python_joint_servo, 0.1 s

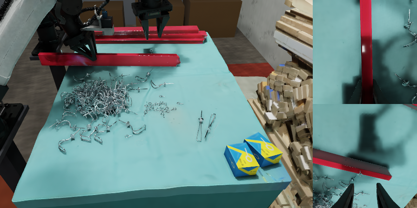R joints 39 138 134 -84 -1 -65, 370 67 100, 4 4 -100, 97 23 4, 35. L joints -54 74 33 -33 -18 -46, 183 70 34, 41 -3 -91, -9 -100 -1, 15. Camera 331 -604 391, 6 76 -64, 100 -7 0
right.servo_j([0.672, 2.401, 2.340, -1.458, -0.012, -1.128])
right.gripper.move(0.035)
left.servo_j([-0.938, 1.295, 0.579, -0.570, -0.320, -0.804])
left.gripper.move(0.015)

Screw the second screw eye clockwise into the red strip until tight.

right.servo_j([0.675, 2.440, 2.338, -1.483, 0.001, -1.152])
right.gripper.move(0.036)
left.gripper.move(0.000)
